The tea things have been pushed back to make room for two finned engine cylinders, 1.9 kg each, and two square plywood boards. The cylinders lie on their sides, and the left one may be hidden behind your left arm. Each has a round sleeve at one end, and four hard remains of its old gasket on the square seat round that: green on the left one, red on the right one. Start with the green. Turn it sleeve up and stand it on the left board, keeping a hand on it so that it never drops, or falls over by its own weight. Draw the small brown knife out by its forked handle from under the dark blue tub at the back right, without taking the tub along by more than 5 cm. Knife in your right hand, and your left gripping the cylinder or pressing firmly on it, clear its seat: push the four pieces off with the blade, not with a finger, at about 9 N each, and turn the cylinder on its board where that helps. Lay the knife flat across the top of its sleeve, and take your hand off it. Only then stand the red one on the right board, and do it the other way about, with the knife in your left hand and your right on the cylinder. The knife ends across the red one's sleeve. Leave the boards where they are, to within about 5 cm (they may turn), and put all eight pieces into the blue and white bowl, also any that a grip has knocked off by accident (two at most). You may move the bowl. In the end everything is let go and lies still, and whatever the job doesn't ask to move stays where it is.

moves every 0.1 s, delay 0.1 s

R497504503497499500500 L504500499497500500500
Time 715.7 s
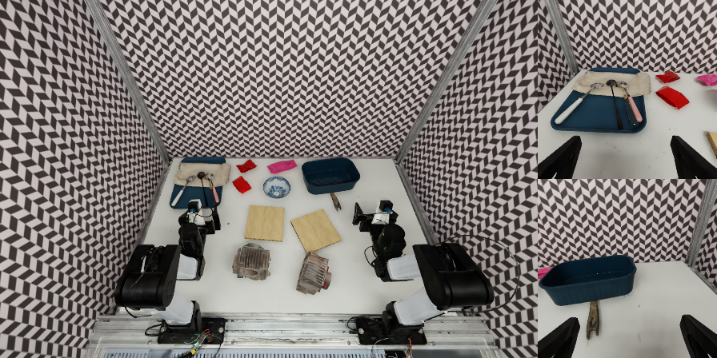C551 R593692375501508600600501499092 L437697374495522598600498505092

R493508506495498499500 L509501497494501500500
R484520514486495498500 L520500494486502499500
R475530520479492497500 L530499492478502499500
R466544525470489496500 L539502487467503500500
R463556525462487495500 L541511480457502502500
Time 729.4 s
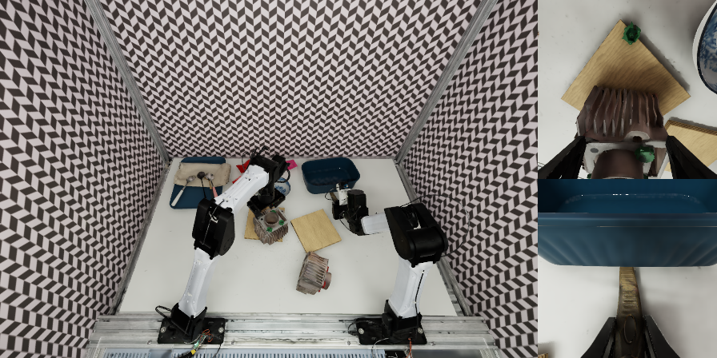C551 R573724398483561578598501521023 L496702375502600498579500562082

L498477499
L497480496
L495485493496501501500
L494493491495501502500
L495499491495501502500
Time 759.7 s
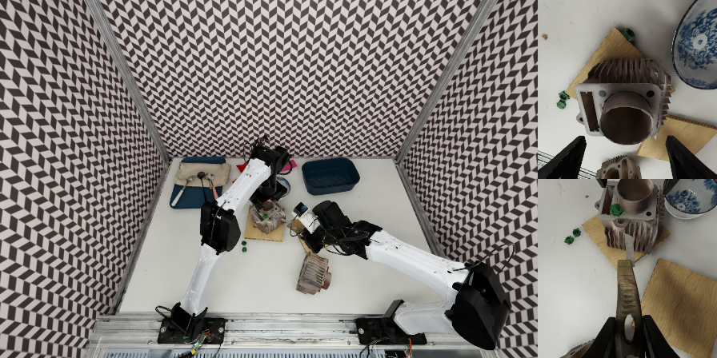C551 R528693347452577542567501574023 L497695377502600497579500562082

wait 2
R496502506 L497501505500499500500
R491503511 L493502509500497500500
R484505519500499499490 L493510508
R477506527501498500490 L493522503497498501500
R474503530502497501490 L493527501497498502482
R475502528503497502490 L495523504499498500482
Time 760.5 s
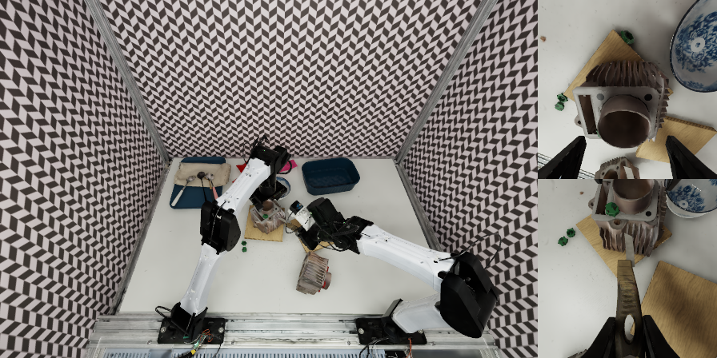C551 R525696351455580540567501574023 L497697377501600497578501562078

R480503520502497502490 L498510507502498498491
R484506513502497502490 L499500508504498497500
R488504508502497502490 L498498507503498498500
R490501506502497502490 L497498506503498498500
R491500505501498502490 L497497505502498498500
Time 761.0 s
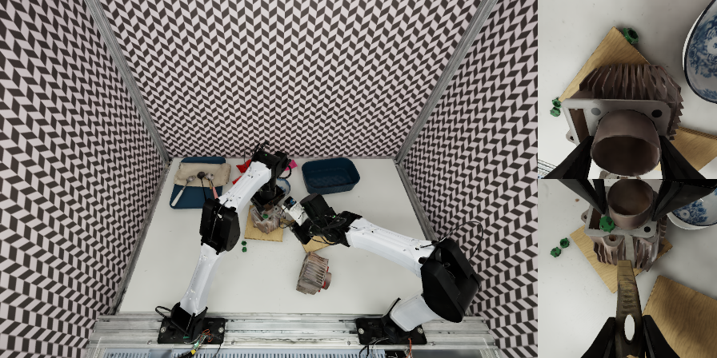C551 R521698356454579541566500575023 L497702378500600496578502562065

R492502504 L496497504
R493502503 L496497503
R493502503 L498497502
R494502503 L500497500
R495499503 L502497500
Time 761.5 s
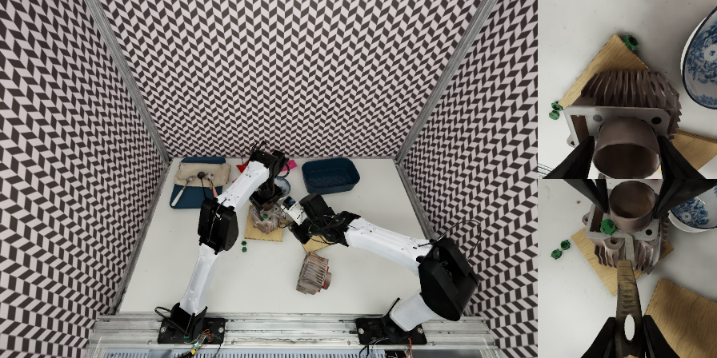C551 R520699357453579540566501575023 L496702379501600497577501564065

R496496502 L502497499
R497496502 L502498499
R499497501 L502498499
L501499499
hold
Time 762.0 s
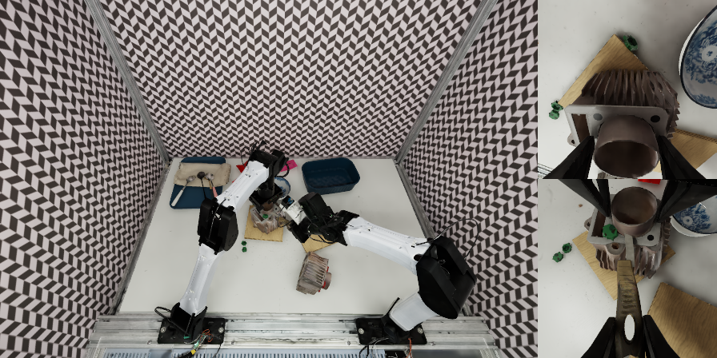C551 R519698358452578540565501576023 L496702379502600497577500564065

hold
hold
R499507500 L501500499500501500477
R497513500500501499490 L501500499500501500477
R496517496498500498490 L501501500500501500487
R497520491496499497490 L500501500500500500488
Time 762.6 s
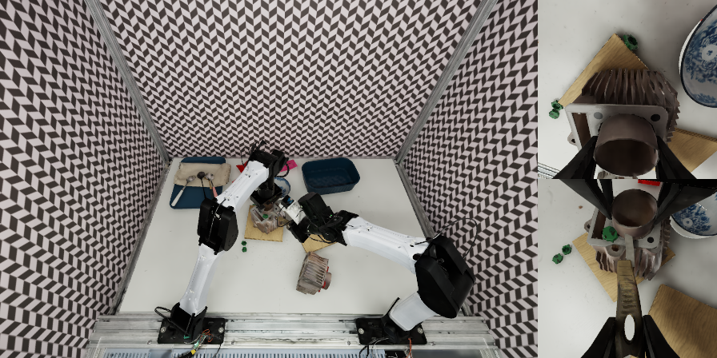C551 R518699358451577541565501576023 L496702379502600497577500564055

R492516486495497499490 L500500500500500500488
R487512480495495500490
R478511468492489503490
R471510457489482505490
R461508439485473509490
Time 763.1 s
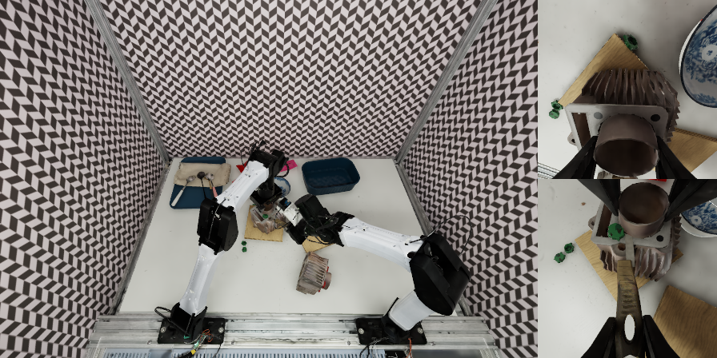C551 R516701357451578539564502577023 L496702379502600497577500564055

R450505421482464513490
R452504418481463513490
R474504442485474508490
R497502470490488502490
R508500483494496499490
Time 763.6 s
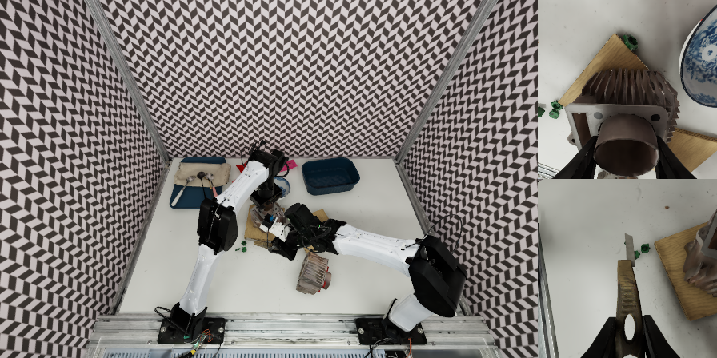C551 R500700338432573509534520592023 L496702379502600497577500564055

R521490494498504496490
R531479501502509495490
R543478516507517493490 L500500500500500500521
R550485527510524491490 L500500500500500500521
R553498533509527489490 L500494500500500500515
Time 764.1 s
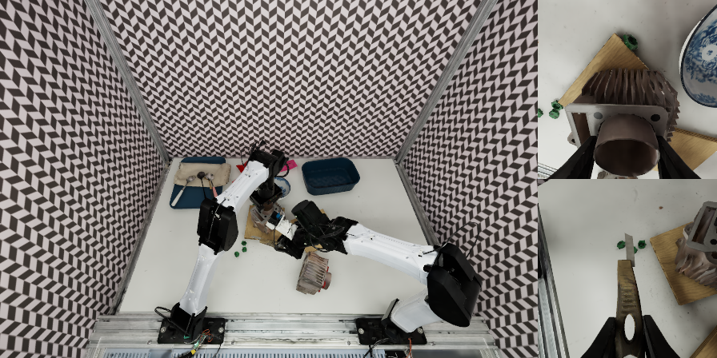C551 R507693339434573516540516590023 L496702379502600497577500564067

R554509532508529487490 L500488500
R545511525505524489490 L500471501503501499500
R535508517504519491490 L499461499505501498500
R524505509502512494490 L492466495504503500500
R518504503501508496490 L485472491503506502500
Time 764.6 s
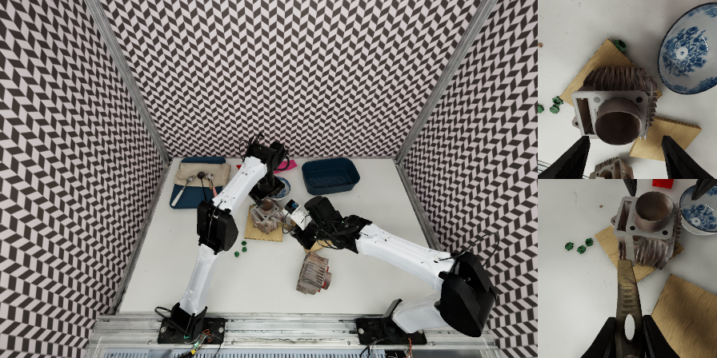C551 R520692350448576538562503578023 L497692381506600504577493564074

R514504499500506497490 L469478485501513506500
R512504498500505498490 L456484480500520509500
R511504497499505498490 L441492477505524510500
R511504497499504498490 L435497479513528509500
R508502498499503499490 L435499482521529507500
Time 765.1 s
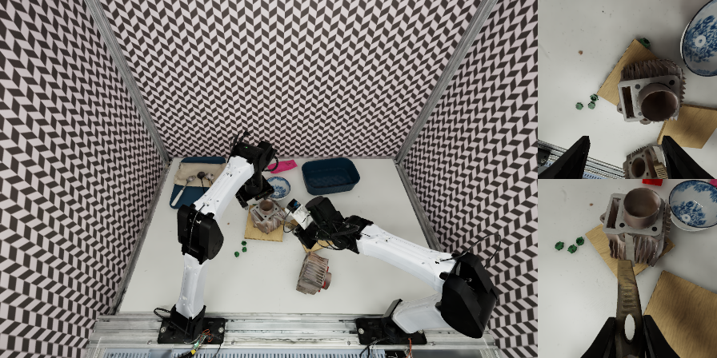C551 R523692350451577541565501576023 L483685370501600502587498550074

R506502498 L441496491528531505500
R504502499 L445497498532530505500
R502502499 L446499499534529507500
L451499501532525509500
L456497503531522510500
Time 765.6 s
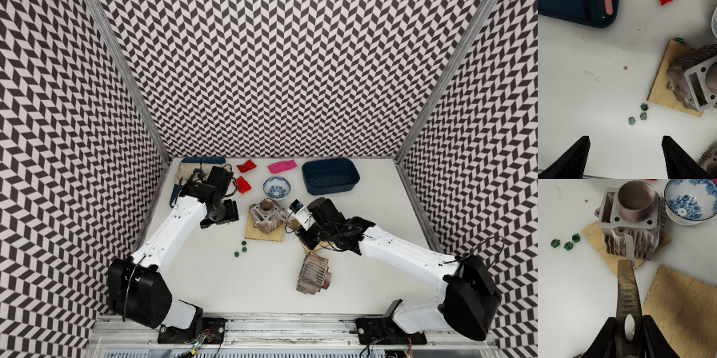C551 R525693350453578541567501574023 L457685354502596529598492519074

L469494510526517510500
L479495513520513508500
L492495516513510506500
L497498516508507504500
L500499514505505502500
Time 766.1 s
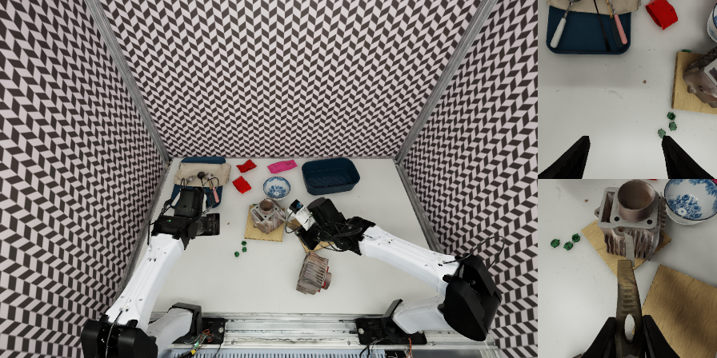C551 R525693350453578541567501574023 L445684352501586551600498503074

L500500511504503501500
L500501510503502501500
L500502509
L500501507
L499502505
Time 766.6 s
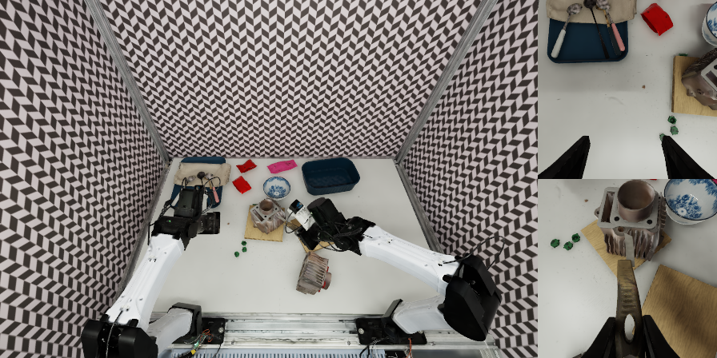C551 R525693350453578541567501574023 L446683354501584554600499499074

L500502503
hold
hold
hold
hold
